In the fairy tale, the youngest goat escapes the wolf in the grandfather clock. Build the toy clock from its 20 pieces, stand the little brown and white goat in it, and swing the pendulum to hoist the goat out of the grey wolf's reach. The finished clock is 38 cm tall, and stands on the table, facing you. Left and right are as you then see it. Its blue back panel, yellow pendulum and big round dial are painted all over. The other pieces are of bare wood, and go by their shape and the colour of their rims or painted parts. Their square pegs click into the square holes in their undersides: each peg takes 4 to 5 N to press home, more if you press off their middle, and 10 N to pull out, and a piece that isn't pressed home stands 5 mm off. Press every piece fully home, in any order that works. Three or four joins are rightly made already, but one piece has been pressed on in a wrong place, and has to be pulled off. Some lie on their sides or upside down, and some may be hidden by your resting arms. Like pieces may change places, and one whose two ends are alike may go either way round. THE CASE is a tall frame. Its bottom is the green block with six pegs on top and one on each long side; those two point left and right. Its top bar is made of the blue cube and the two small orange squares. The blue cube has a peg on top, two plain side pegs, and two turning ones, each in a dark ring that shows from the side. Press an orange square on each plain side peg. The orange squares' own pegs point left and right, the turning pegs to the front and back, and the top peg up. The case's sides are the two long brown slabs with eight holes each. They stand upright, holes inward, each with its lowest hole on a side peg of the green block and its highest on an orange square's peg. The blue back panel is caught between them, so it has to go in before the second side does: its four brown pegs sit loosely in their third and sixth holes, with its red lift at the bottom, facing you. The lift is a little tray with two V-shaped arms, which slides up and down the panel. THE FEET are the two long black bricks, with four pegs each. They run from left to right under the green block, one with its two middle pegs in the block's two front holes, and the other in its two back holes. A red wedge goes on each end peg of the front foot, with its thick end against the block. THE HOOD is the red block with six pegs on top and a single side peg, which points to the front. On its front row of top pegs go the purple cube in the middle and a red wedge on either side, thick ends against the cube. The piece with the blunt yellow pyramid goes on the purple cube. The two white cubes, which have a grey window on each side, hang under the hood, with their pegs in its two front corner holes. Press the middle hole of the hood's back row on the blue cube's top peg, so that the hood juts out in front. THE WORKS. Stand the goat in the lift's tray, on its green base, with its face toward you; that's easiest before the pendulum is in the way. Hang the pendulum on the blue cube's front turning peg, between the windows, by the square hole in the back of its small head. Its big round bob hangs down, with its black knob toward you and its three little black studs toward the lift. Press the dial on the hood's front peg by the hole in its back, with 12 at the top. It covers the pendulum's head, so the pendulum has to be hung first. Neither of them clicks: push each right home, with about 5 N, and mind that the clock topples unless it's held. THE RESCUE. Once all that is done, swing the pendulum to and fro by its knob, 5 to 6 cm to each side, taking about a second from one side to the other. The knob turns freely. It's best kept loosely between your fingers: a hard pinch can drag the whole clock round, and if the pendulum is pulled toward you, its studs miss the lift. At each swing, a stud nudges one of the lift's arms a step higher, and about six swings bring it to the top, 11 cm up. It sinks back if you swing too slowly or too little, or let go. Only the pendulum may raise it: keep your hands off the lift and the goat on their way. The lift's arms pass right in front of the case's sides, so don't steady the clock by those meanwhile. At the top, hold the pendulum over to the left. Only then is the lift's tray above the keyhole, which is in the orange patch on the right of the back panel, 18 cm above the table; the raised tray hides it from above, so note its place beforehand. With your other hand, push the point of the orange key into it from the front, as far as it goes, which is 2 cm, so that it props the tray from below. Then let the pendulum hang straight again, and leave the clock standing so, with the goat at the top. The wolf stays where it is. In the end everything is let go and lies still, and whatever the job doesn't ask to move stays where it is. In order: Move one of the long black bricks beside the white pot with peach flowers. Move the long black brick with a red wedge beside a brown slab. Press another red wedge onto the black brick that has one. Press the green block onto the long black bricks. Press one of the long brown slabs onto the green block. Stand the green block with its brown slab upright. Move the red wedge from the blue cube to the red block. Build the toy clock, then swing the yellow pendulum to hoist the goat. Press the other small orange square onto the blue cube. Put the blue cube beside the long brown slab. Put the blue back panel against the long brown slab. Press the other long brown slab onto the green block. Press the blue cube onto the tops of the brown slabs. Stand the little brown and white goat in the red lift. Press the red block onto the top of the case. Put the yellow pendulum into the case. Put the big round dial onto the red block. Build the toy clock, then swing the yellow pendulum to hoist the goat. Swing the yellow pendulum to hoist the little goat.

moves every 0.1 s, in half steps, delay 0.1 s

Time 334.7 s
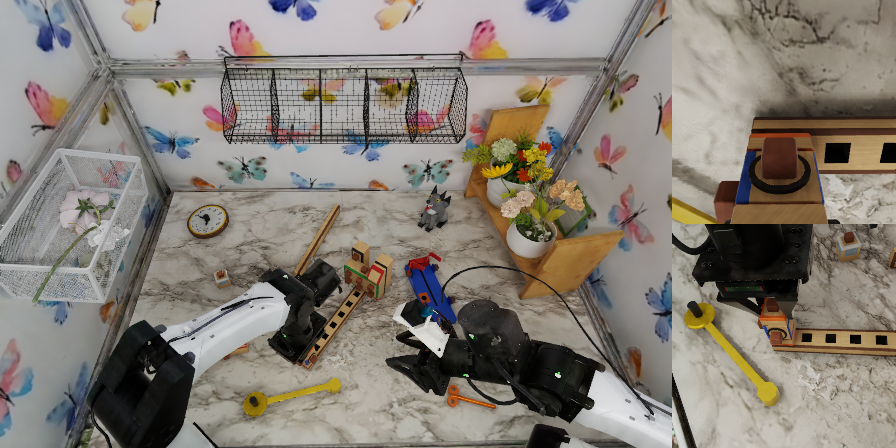C550 R524667320425555537550510586049 L482701334504600505558493581031

L486532481490500509490
L483538478485500510490
L481538479487500509490
L481536479487500509490
L481536479487500509490
L483538478487500509490
L487526485490500506490
L492516491493500504490
L495508497496500501490
L499500501499500499490
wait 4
R516522524498512494536 L499502499499500499524
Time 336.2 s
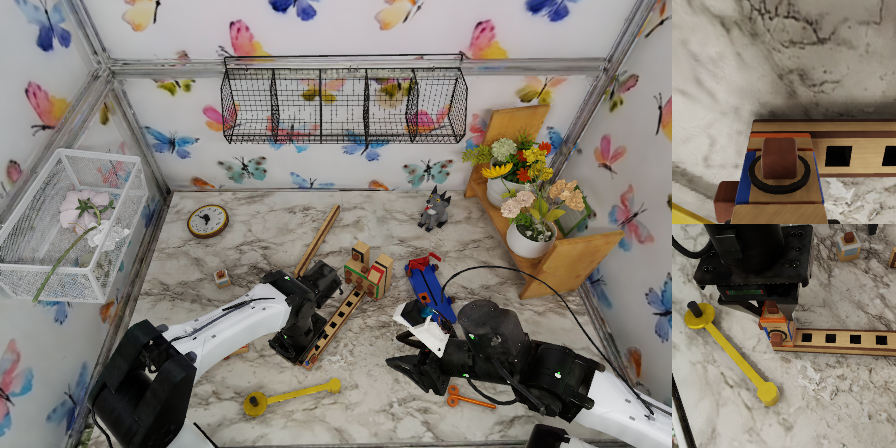C550 R524667320425555537550510586049 L482701333504600506558493581031

R534542547492526488536 L499502499499500499524
R559566576487544479519 L499502499499500499518
R577576595482558473500
R591580593479564470500
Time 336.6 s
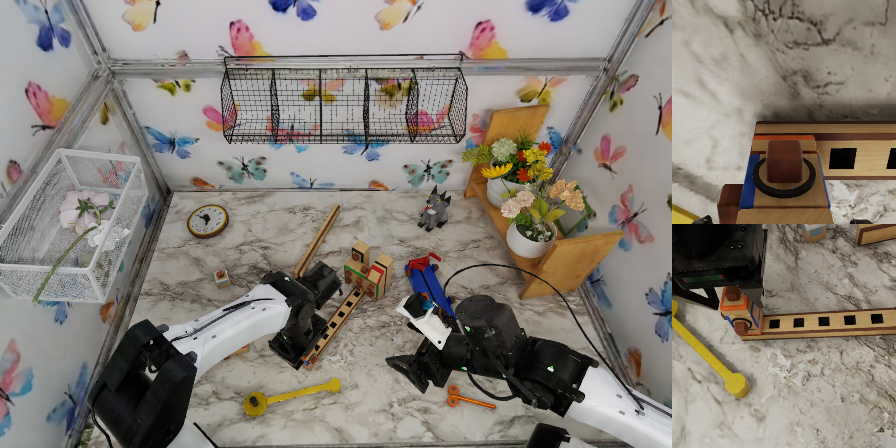C550 R529673328434561544561510579084 L482702333503600506558493581053

R600582588476566467500
R607576579476566470500 L491486492497500500500
R612570572478566472500 L483476481496500501500
R603552574481564479500 L491454478496500498500
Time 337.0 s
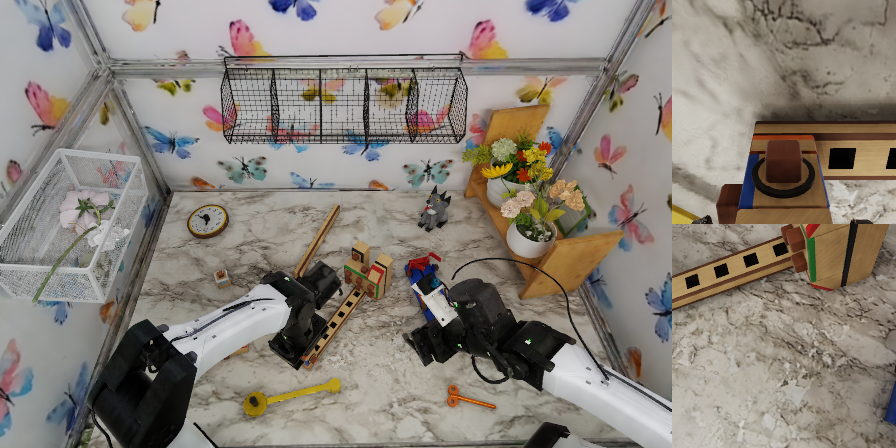C550 R543686342461575553585506553084 L482702333503600505559494581054

R595540579487560485500 L504432480499502493500
R572538572489550491500 L535410515511512477500
R553538565493538495500 L558398547522522462500
R532542539495524497500 L561398572532538455500
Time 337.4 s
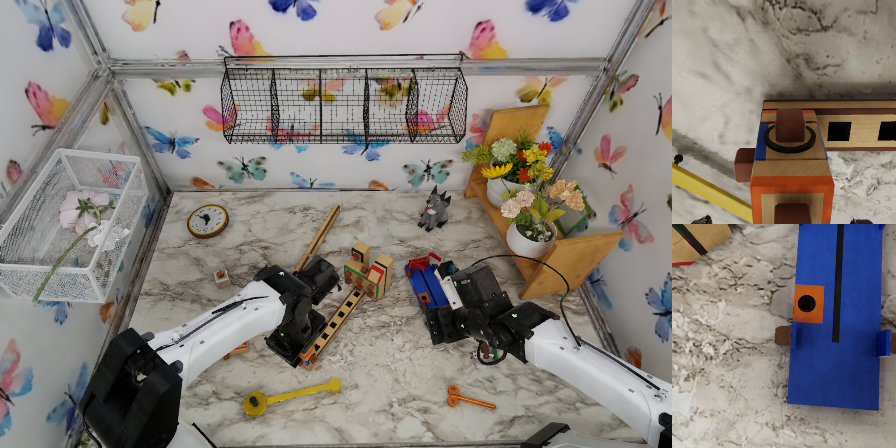C550 R558696351485584553596501526084 L483694333507600506560491580054

R520546520495514497500 L555400583540550454500
R512530508497508497500 L543396590549556459500
R513524502497506497500 L540390593558562459500
R510500502 L537382593567562464500
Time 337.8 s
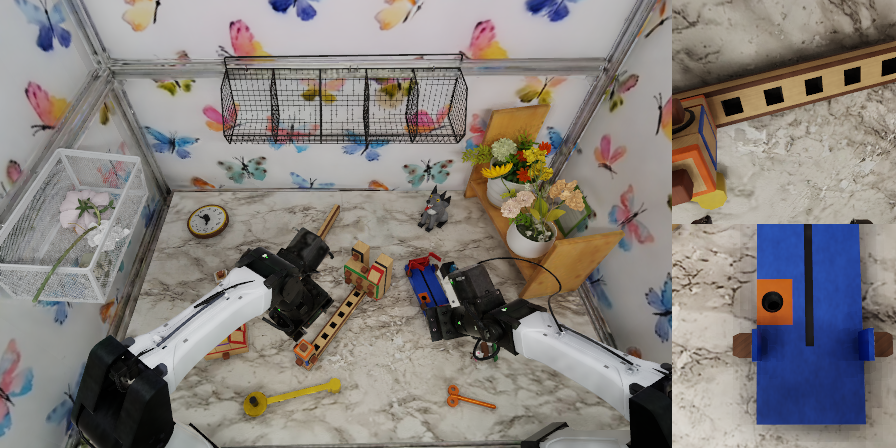C550 R560702354489586551598500521084 L488684344527595517570469564054

R508484503 L530376591573562467500
R508484500 L523376586581562474500
R508484500 L519374585586560477500
R507484505 L512380577589558483500
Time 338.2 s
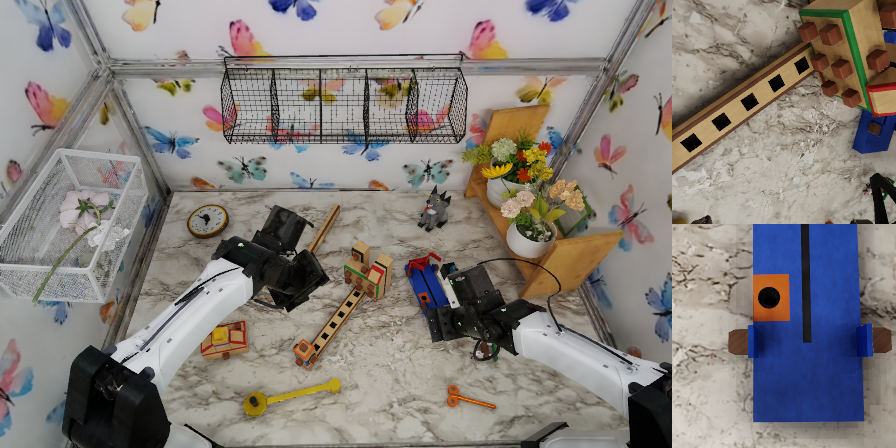C550 R561702353490586550598499520085 L490673356544584532577446534054

R507486505 L506388570592554486500
R507486505 L499398562593552493500
R508486506 L494402556594548497500
R507486507 L494396553596546500500
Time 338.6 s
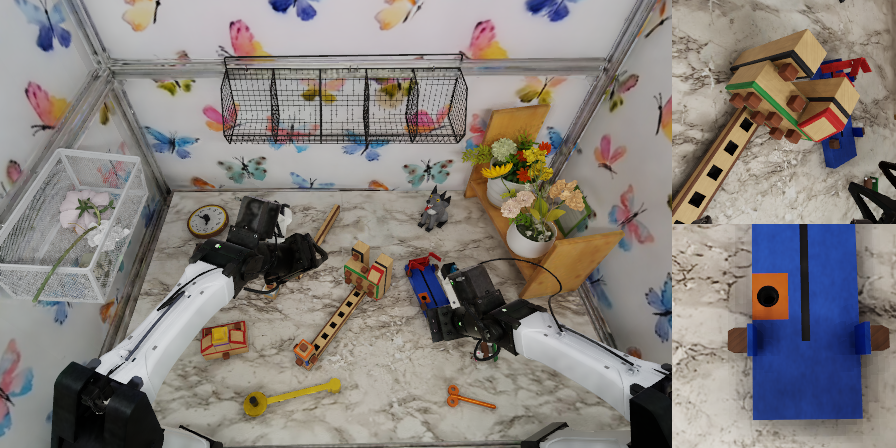C550 R561702353490586550598499520085 L488664366556568547578438496054

R505486506 L490392549599544503500
R505486506 L483398542596542508500
R505486506 L478404533593538514500
R508486506 L480416523583532515500
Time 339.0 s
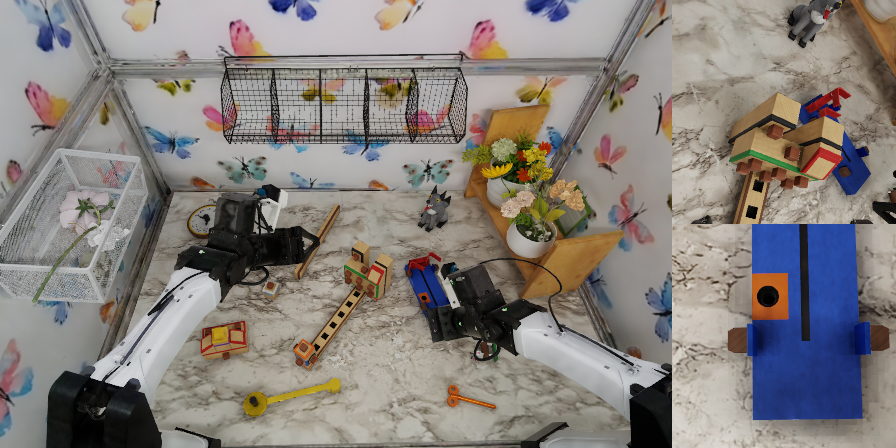C550 R561702353490586550598499520085 L484658373563551558577448462054

R505486506 L482424516573528516500
R505486506 L488434511560522513500
R505486506 L488442508549516510500
R508486506 L494450502538512506500
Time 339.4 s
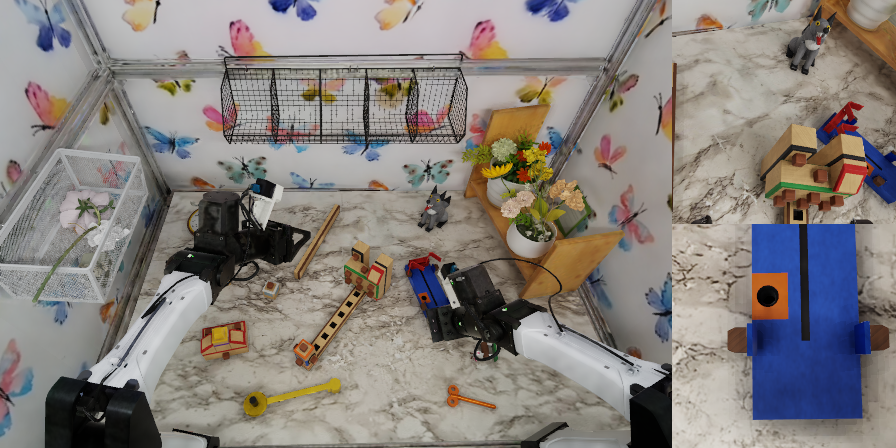C550 R561702353490586550598499520085 L480654376566543562575465444054

R507486507 L499450501531510502500
R505486506 L501450499526508499500
R505486506 L501450499524508497500
R505488506 L505448512521506497500
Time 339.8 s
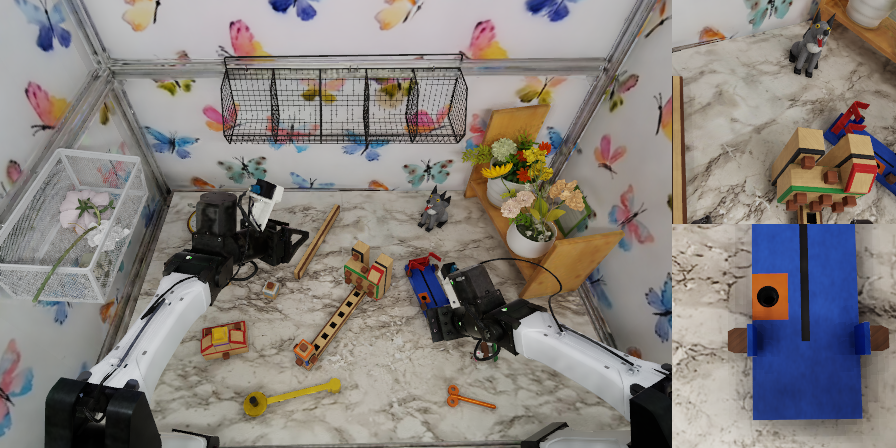C550 R561702353490586550598499520085 L479654376566541563575471441054

R505488506 L507444526521506497500
R505488506 L507446526521506497500
R505488506 L506446522521506497500
R507488505 L505446512521506497500
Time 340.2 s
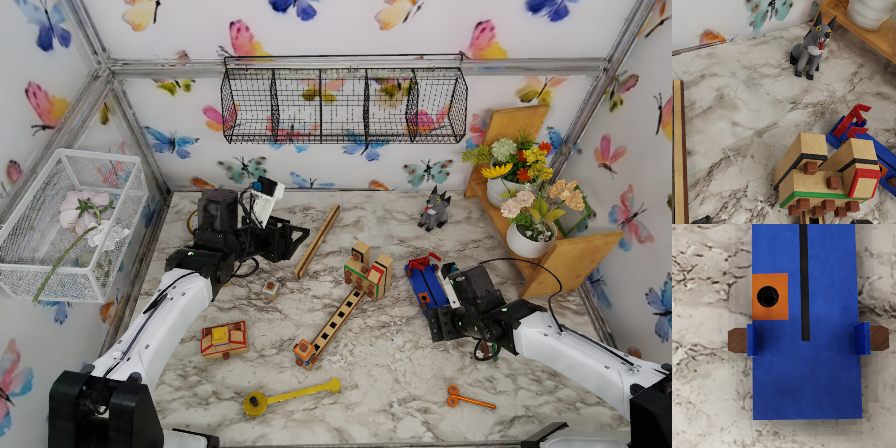C550 R561702353490586550598499520085 L480654378566541563575471440054

R505488506 L504444510521506497500
R505492503 L504444510521506497500
R505490503 L504444510521506497500
R505492503 L504446507520506496500
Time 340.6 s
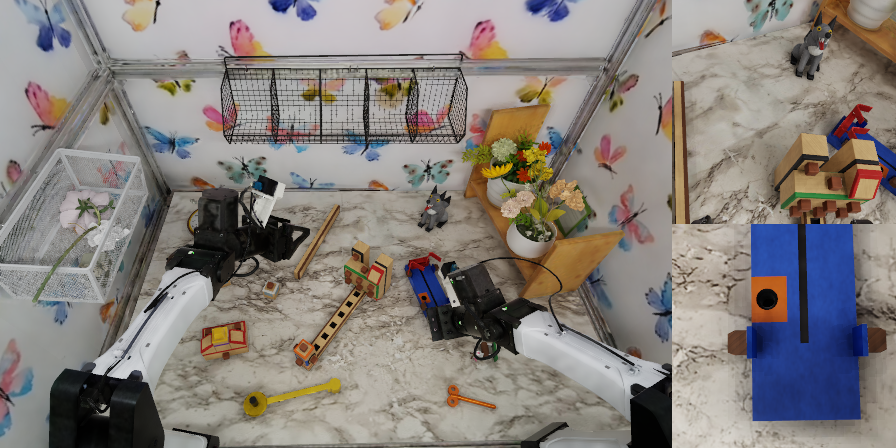C550 R561702354490586550598499520085 L480654378566541563575471440054

R505492503 L504448507520506496500
R505492503 L502454509519504497500
R505492503 L501460507516504497500
R505492503 L501460507516504497500
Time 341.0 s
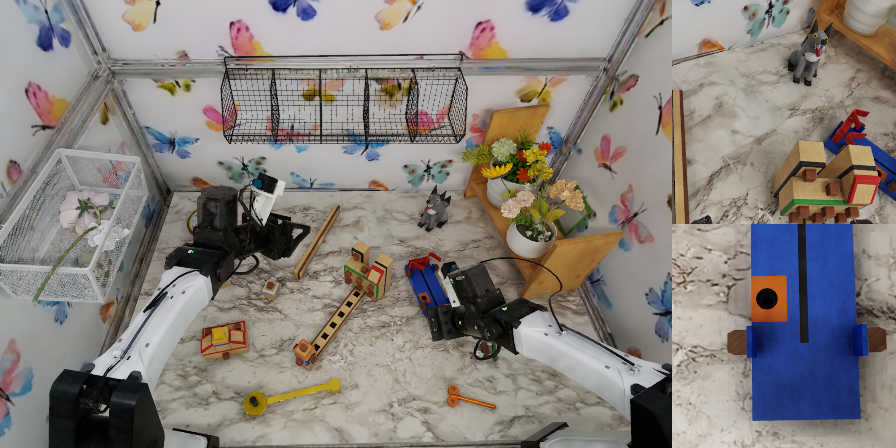C550 R561702354491586550598499520085 L480652379567539563574472439054

R504492504 L501460507516504497500
R503494503 L501462507516502497500
R501496501 L501462507514502498500
L500462506514502498500
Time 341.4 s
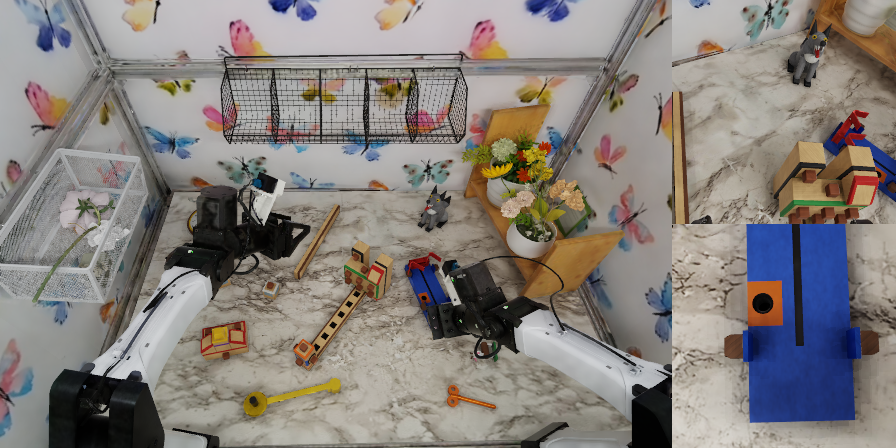C550 R561701354491586551598499519085 L480652379567539563574472438054

L500464506514502498500
L501464504514502498500
L501464504514502498500
L501464504514502498500
L500464506514502498500
L501464504514502498500
L501466504511502498500
